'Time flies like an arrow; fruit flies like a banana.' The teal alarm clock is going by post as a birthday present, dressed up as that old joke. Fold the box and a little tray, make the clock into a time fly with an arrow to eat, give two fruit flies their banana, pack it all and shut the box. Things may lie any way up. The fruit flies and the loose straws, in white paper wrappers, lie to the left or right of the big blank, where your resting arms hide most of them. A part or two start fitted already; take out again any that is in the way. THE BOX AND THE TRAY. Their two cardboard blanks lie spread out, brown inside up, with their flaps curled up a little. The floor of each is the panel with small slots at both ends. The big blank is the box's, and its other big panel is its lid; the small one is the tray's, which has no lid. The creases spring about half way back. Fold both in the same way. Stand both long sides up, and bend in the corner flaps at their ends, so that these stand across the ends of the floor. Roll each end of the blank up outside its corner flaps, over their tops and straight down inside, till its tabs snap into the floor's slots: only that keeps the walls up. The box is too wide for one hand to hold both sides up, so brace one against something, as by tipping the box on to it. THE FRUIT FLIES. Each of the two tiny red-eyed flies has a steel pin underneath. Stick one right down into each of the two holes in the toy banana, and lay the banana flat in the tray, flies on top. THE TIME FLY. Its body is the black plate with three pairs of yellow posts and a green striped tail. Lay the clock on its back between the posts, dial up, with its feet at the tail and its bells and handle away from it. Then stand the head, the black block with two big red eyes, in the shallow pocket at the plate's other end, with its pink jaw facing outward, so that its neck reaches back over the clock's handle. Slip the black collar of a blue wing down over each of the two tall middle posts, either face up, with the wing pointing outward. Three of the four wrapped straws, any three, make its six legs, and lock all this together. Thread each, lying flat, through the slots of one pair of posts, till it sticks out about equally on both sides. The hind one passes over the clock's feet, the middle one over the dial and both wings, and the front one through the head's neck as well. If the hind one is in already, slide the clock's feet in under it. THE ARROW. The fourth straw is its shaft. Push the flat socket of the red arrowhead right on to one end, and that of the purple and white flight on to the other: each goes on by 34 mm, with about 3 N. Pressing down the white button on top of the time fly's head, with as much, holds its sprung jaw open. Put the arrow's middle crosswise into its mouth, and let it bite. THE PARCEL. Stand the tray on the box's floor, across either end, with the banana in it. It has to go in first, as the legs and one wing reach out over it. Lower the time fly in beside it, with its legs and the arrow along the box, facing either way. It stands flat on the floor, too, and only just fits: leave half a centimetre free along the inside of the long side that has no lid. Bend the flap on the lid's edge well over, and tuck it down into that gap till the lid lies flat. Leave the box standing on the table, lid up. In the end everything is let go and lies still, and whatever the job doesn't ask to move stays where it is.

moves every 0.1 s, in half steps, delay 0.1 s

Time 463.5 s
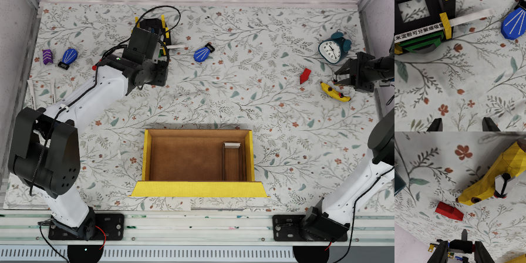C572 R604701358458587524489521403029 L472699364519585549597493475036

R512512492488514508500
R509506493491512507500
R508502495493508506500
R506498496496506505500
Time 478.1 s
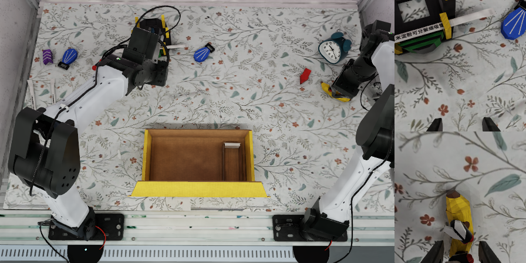C572 R610713354500600502443501418038 L472699364519585549597493475036

R499532497493500502500
R497528497493500502500
R498528495493500502500
R498526495493500502500
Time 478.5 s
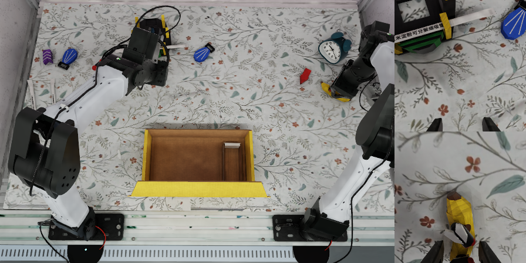C572 R610714354500600502443501418038 L472699364519585549597493475036

R500526496493500502500
R500526496493500502500
R497526497495500502500
R497524497495500502500
R497526497495498502500
R498526495495498502500
R498526495493498502500
R498526495492500503500
R498524495492500503500
R498524495492500503500
R498522495494500504500
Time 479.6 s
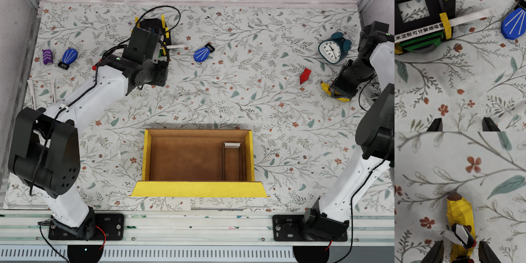C572 R610714355500600502443502418038 L472699364519585549597493475036

R498522495495500502500
R498522495495500502500
R498522495495498502500
R498522495495498502500
R498522495495498502500
R498522495495500502500
R498522495495500502500
R498522495495500502500
R498522495495500502500
R498522495495500502500
R498518495495500502500
R499514497
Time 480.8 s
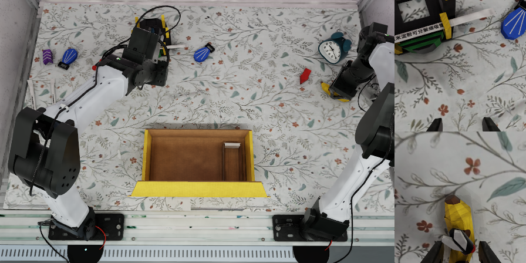C572 R610715354500600501443501418038 L472699364519585549597493475036

R499512497
R499512497
R499510497
R499510497
R499510497
R499510497
R499510497
R499510497
R500506500
hold
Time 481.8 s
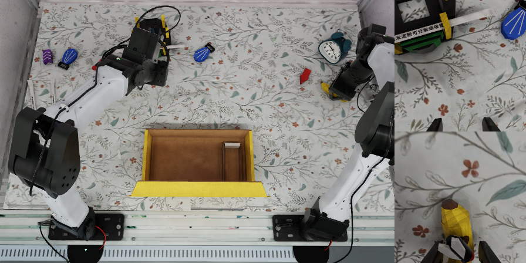C572 R609717354500600499443499418038 L472699364519585549597493475036

R499498502499500502495
R499498502499498502495
R499496502500498500492
R499494502502500501492
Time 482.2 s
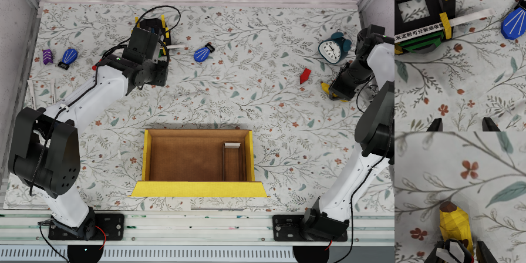C572 R609718354499600498443498418032 L472699364519585549597493475036

R499494502502500501492
R499494502502500501492
R499494502502500501492
R499494502502500501495
